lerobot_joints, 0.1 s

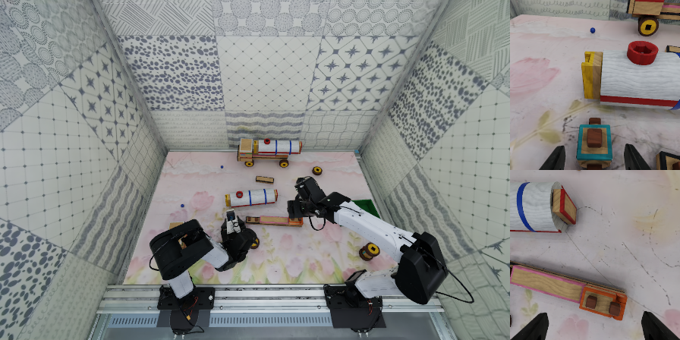R joints 34 81 60 -40 7 24, 298 -125 133, 45 17 -88, 17 -98 -10, 75. L joints -54 98 20 39 -61 -34, 286 154 50, 92 20 -34, 21 -98 0, 48. Camera -112 59 894, 63 -1 -78, -1 -100 0
{"right_j1.pos": 34.0, "right_j2.pos": 81.3, "right_j3.pos": 59.8, "right_j4.pos": -40.1, "right_j5.pos": 7.3, "right_j6.pos": 24.3, "right_grip.pos": 86, "left_j1.pos": -54.3, "left_j2.pos": 98.5, "left_j3.pos": 20.5, "left_j4.pos": 39.3, "left_j5.pos": -61.3, "left_j6.pos": -34.4, "left_grip.pos": 55}

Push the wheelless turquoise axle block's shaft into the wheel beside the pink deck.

{"right_j1.pos": 34.0, "right_j2.pos": 81.3, "right_j3.pos": 59.8, "right_j4.pos": -40.1, "right_j5.pos": 7.3, "right_j6.pos": 24.3, "right_grip.pos": 87, "left_j1.pos": -51.3, "left_j2.pos": 105.0, "left_j3.pos": 20.5, "left_j4.pos": 48.3, "left_j5.pos": -58.3, "left_j6.pos": -30.9, "left_grip.pos": 57}
